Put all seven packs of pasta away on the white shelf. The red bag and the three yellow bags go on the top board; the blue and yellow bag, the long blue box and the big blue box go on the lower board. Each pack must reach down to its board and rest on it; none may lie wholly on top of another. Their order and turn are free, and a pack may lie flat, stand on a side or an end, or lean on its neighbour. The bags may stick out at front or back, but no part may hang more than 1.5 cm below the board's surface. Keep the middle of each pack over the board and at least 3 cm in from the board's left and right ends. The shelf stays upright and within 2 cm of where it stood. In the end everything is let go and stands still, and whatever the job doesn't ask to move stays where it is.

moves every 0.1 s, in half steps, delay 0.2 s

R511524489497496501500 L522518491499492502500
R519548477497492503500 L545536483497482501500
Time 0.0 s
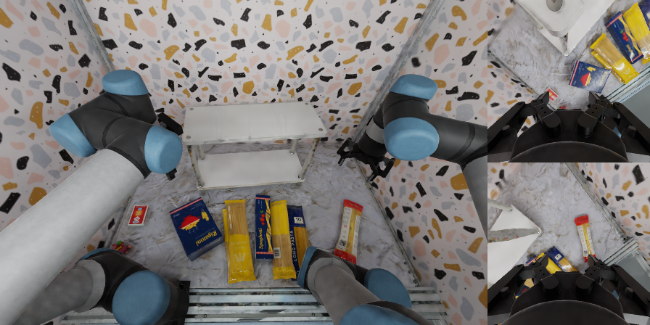C550 R592628346501600499574498433085 L438628346498600499574500433085

R534588459493486506500 L571558471497472503500
R544610450491482507500 L577566465497468501500
R552628440488480508500 L588576458497466503500
R553632437488478508500 L593580458497464501500
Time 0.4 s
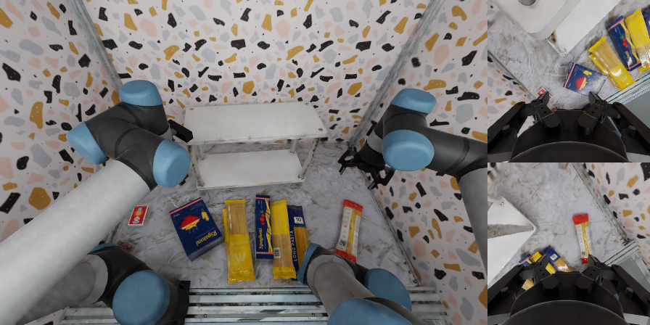C550 R597641341498600496579499439085 L448636342498600497583500444085

R553632437488480508500 L593582456497462501500
R553632439488480508500 L590580454499462502500
R542628450491484507500 L586578453499464502500
R533626457493486508500 L585576455500466500500
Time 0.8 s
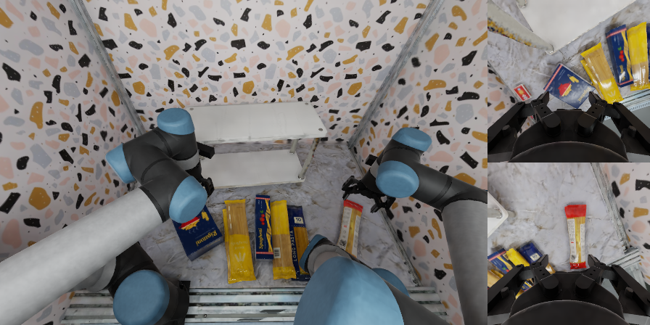C550 R605661331495599489586499449085 L463648335498600496593500462085

R518604475496492505500 L581576455502466501500
R511584483497496503500 L579574455502466501500
R503544493 L574572455502468501500
R500522494 L572570456503468499500
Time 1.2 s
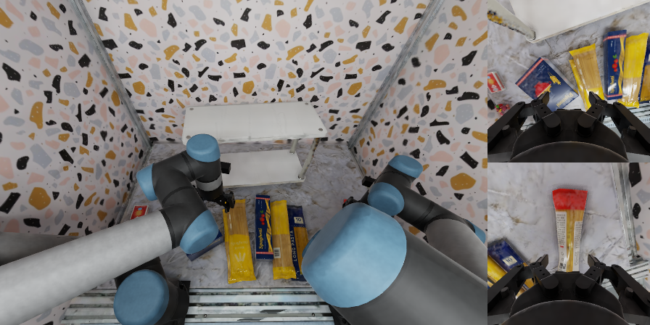C550 R611681325493599485590500457085 L479661328499600497599500483085

R500504496 L559562462504474501500
R500504496 L549554467504476501500
R500502496 L540546472502482501500
R500502496 L538544472502482501500
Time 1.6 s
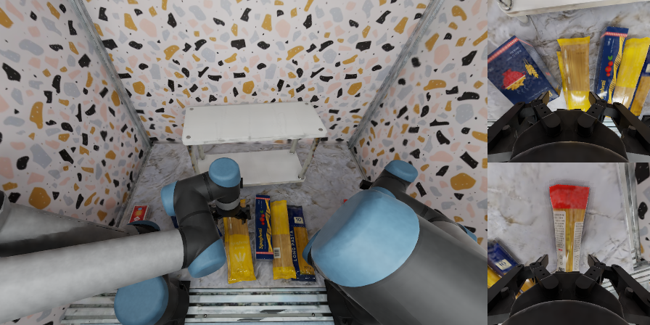C550 R611685325493599485590500457085 L493673320500600499600500503085

L522528482502488501500
L505516491501494503500
L494504498
L494506498
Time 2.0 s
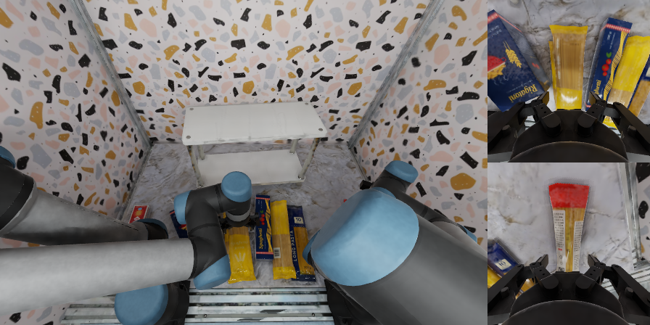C550 R611685324492599485590500457085 L498677317501600500599499512085

L496504499
L496504500
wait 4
R500518500 L505518498
R499534502 L510534497
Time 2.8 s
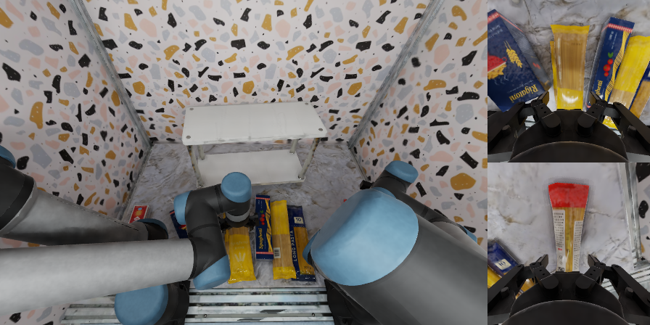C550 R611685324492598484590500457085 L498678317500600500599500512085

R499546502 L505546498
R501542503 L496544499
R499540502 L480528497
R499536502 L468514494
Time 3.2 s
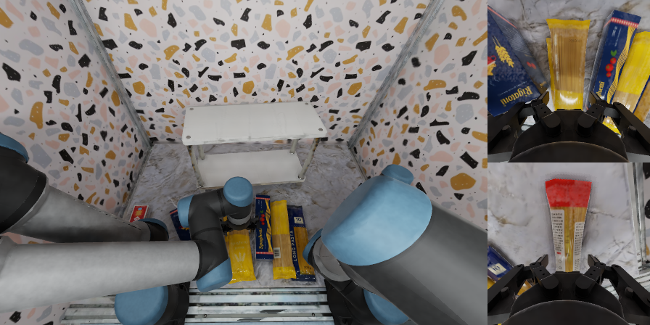C550 R611691324492599485590500456085 L499684317500600500599500512085

R498530499 L461500496
R498526499 L459500495
R497518501 L461500496
R499510502 L462500494
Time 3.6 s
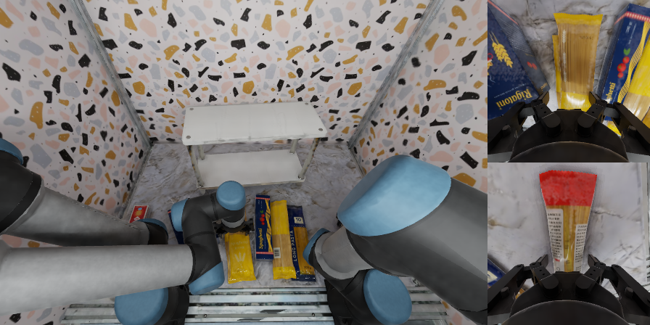C550 R611697324492599485590500456085 L492686316500600500599500512085

R499502502500498500460 L489500500
R499498502500498500460 L515500501
R499494502500498500460 L541500505
R499492502500500500460 L551498506
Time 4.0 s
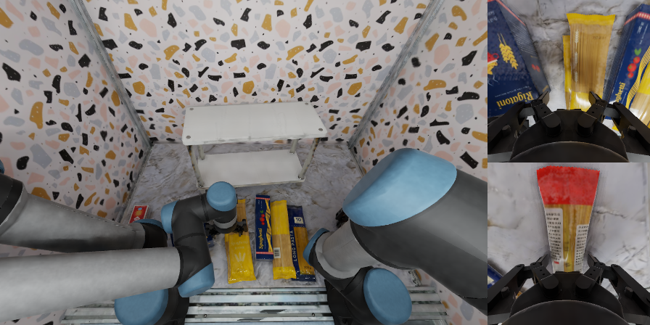C550 R611699324492598484590500457069 L489686315499600500599501512085

R499494502500500500460 L550496508
R499496502500500500460 L543496505
R500496504500498500460 L525498503
R500496504500498500460 L515502501
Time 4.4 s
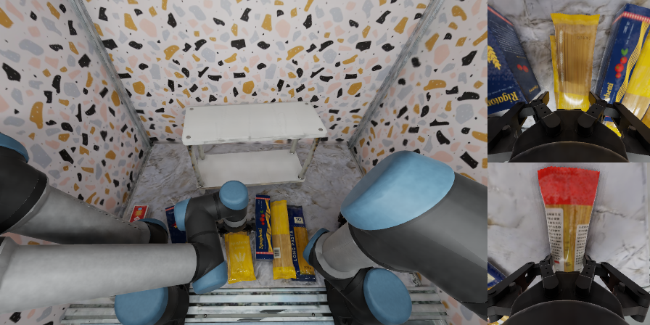C550 R611698324492598484590500456059 L497686316499600500599501512085

R501498503 L504510501
L504518501
L502520501
L502520501
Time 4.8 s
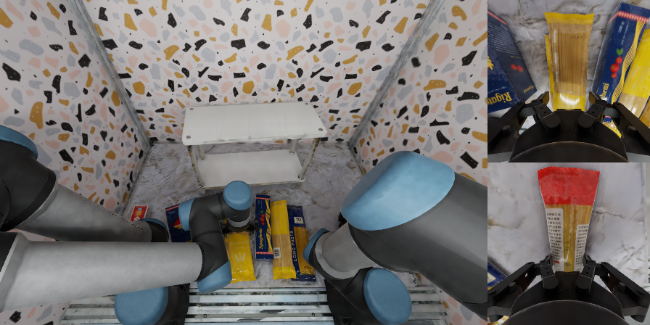C550 R611698325492598484590500457059 L498688316500600500599500512085

L500512500
L500508500
L500500500500500500460
L502498501500500500460
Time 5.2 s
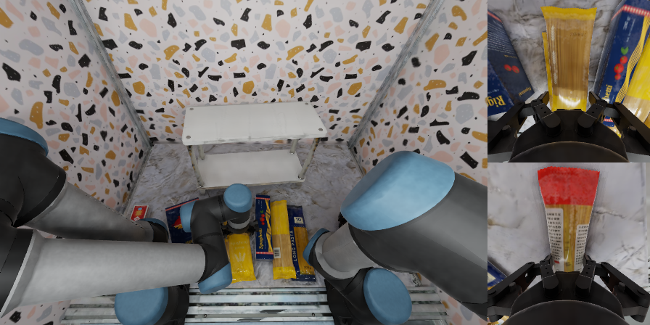C550 R611698324492598484590500457059 L498691317500600500599500512085

L502494501500500500460
L503492499501500498460
L503492499501500498460
L504494501501500498460
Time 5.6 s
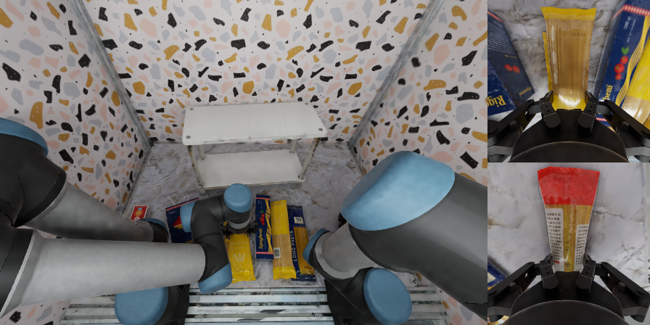C550 R611698324492598484590500457059 L498690316499600500599501512063

L504496501500500500460
L504496501
L506496502
L506496502
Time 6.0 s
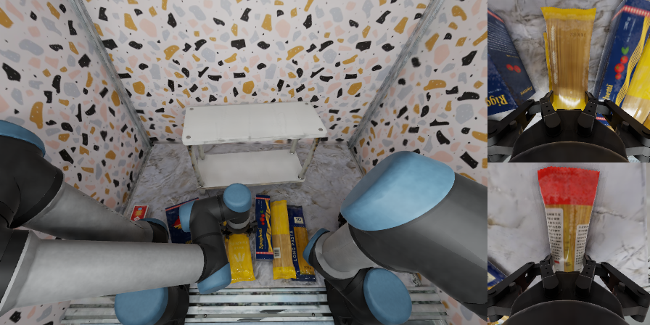C550 R611698324492598484590500457059 L498690316499600500599501512062

L504498501
hold
hold
hold
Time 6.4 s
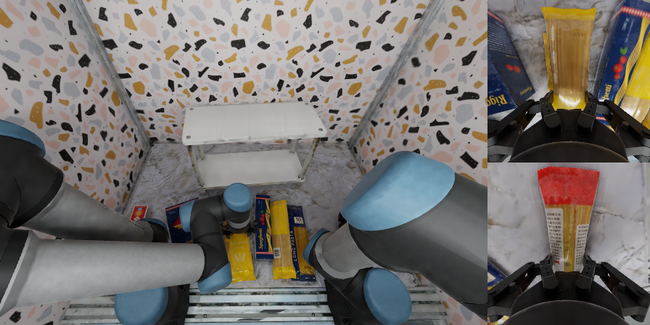C550 R611698325492598484590500457059 L498690316500600500599500512062

R499476508 L500474500
R500450517 L500448500
R498408527501496498490 L501400503
R498386529501492498490 L498374506
R491358524503484499490 L497346509
R489344519502478501490 L493338512
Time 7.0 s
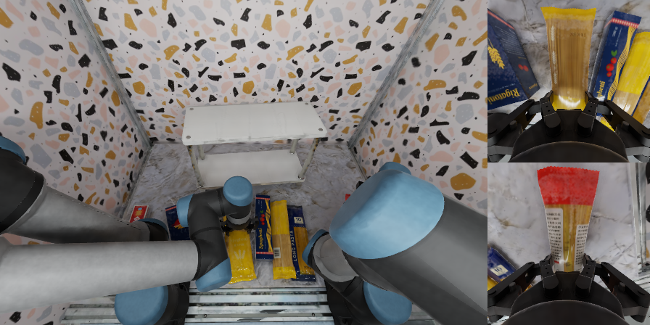C550 R611687327493598483591500459060 L498679317499600500599501512062

R486334514502472501490 L493332514
R486332514500472500490 L491332514501502498490
R485332511500470500490 L491332512
R485332511500470500490 L491332512
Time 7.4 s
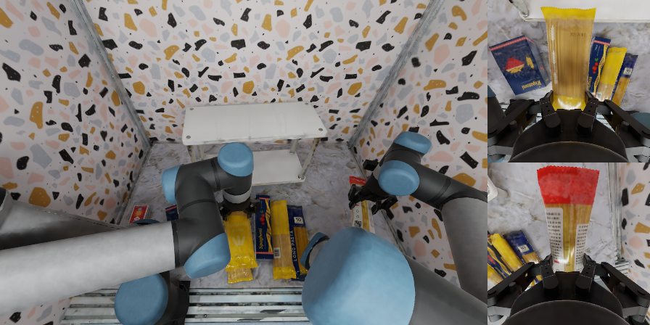C550 R608656331495598483597500474059 L497646319500600500599500511062

R487332512500470500490 L490332515
R487332512501472498490 L489334519
R479336522501472498490 L479350545
R472342530500472500490 L472364571500502500490
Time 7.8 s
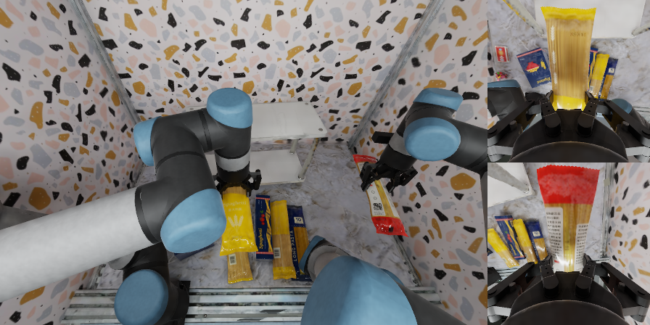C550 R606625333498598482600500492059 L495616322500600500599500511062

R450374565500476500490 L457412610
R434402591500482500490 L452448629
R415452618500490500490 L446490644
R413482625 L447502647
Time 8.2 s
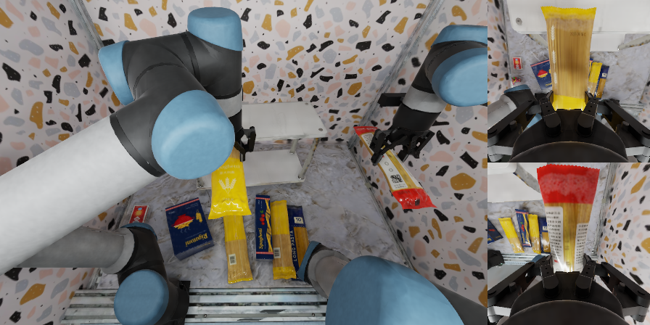C550 R598601342502598483600500508059 L489597338500600500600500510062

R409510630 L446514646
R410512633 L445514648
R409514630 L447516647
R410514633 L447516649
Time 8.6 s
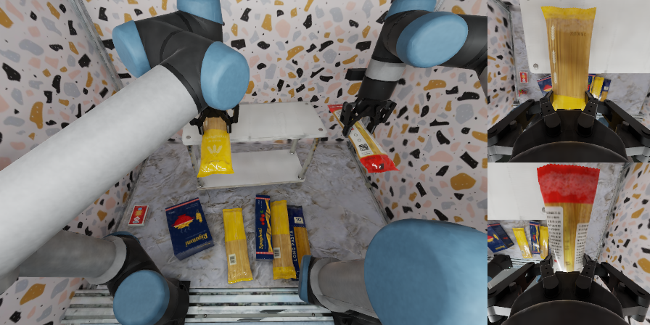C550 R582599365502598482600500510059 L479598364500600500600500510062

R409514630 L449516643
R410514633 L450514639
R412516627 L465530600
R416516622 L478544564
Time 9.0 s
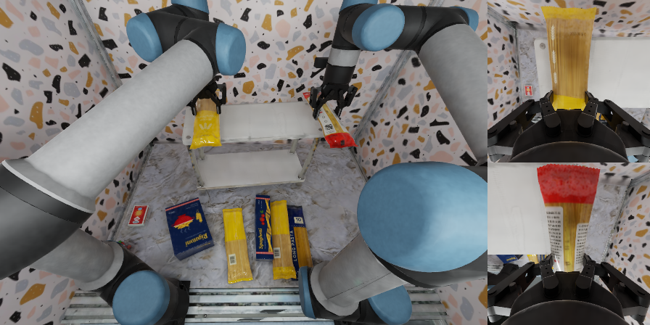C550 R565601388502598482600500510059 L469601391500600500600500510062

R437532588 L491544524
R459546559 L496532511
R485544524 L500518500
R493532512 L501512498
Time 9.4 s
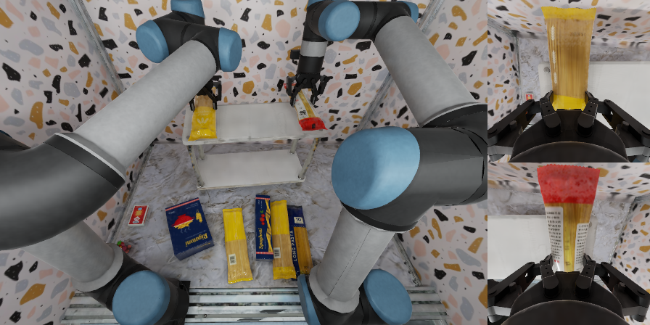C550 R554606405502598483600500510059 L467607399500600501600500510062

R499520502 L500504500498500499522
R500514500 L500504500498500499522
R500506500500500500526 L500502500500500500522
R500502500500500500526 L501502498500500500516
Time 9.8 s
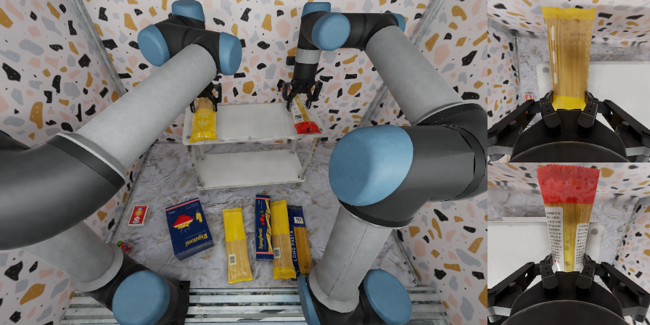C550 R553610407502598482600500510059 L467608399500600500600500510066

R499500502500500500526
R500500500500500500520
R500500500500500500508
R500502500
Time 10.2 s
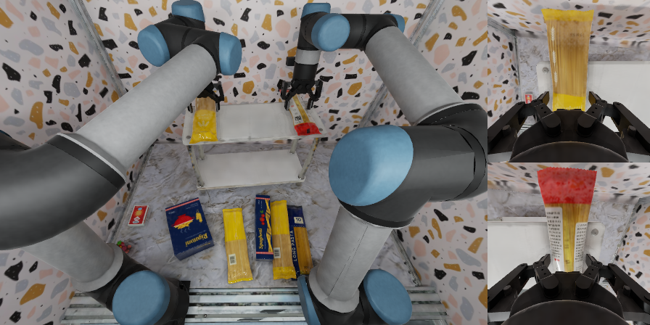C550 R553610407502598482600500510085 L467608399500600500600500510085

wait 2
R498472499 L501476498
R498444499 L499452497
R484434451 L506444455
R471446406 L511454412
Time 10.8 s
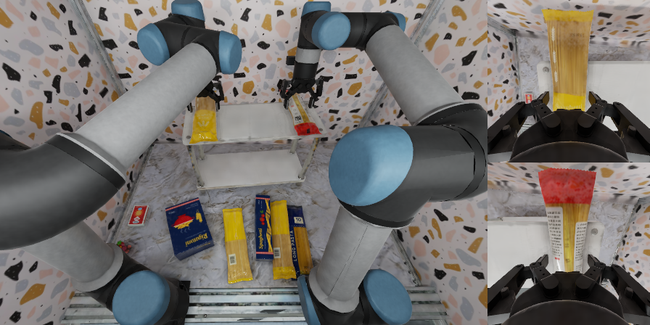C550 R553606406502598482600500510085 L467605398500600500600500510085

R455470353 L519476364
R449484340 L520486349
R447504329502500501500 L521500339
R446510330 L521498339
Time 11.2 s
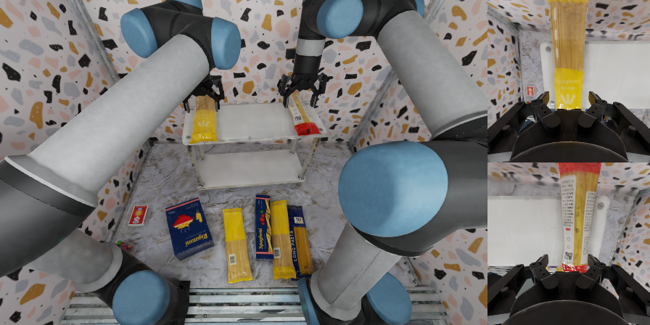C550 R546599385502598482600500510085 L469599379500600500600500510085

R449536344512502502500 L520500354
R449560355519504501500 L518498366
R456596383530506500500 L512500398
R459614404534506500500 L509500420
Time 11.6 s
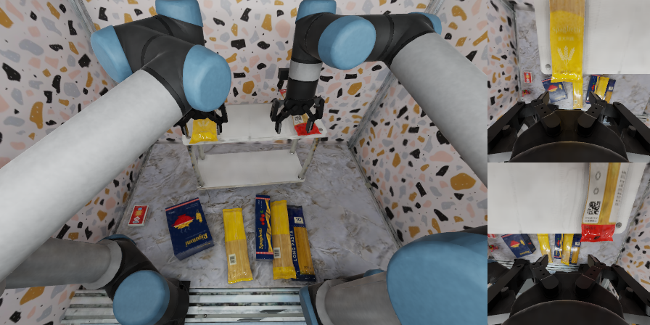C550 R537605357501599488600500509085 L473599352500600500600500510085

R469636433540506502500 L505502459
R473642445544506503500 L503500482
R477642457544506502500
R477638459542506501500
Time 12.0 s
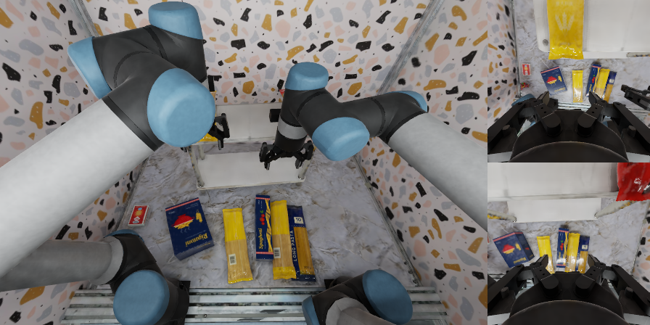C550 R531627343501599512600499505085 L474599342500600500600500510085

R477630464538506501500
R479626464538506501500
R482620468533506502500
R484618468532506501500
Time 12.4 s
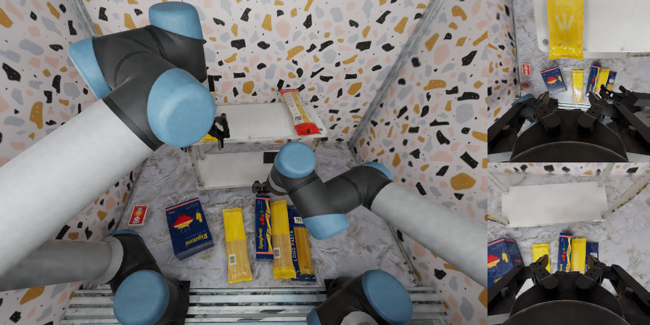C550 R526651336500593537600499501085 L474599342500600500600500510085

R488618474523506500500
R491620479520504499500
R496604488511502500500
R498584493
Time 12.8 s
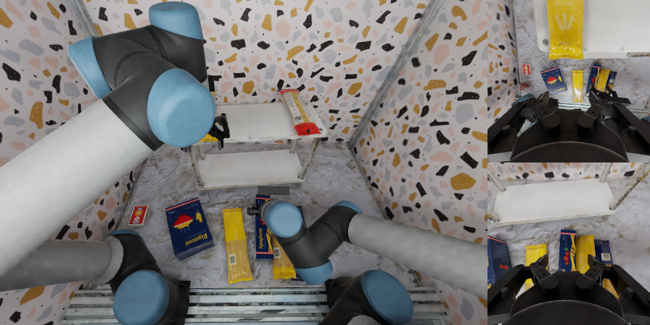C550 R523672331502585552600500497085 L474599342500600500600500510085

R501546496
R501522496
hold
hold
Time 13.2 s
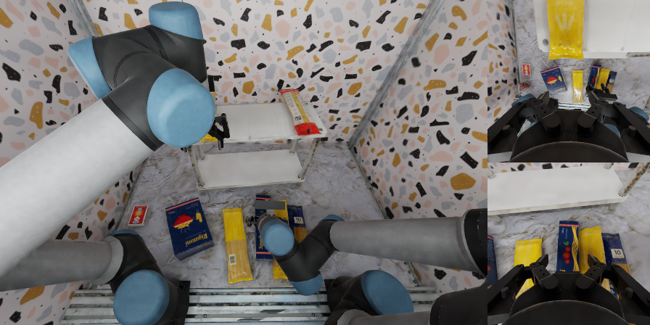C550 R523683331501584554600500497085 L474599342500600500600500510085

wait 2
R499516502
R496530505
R493544506
R493544506
R497536503
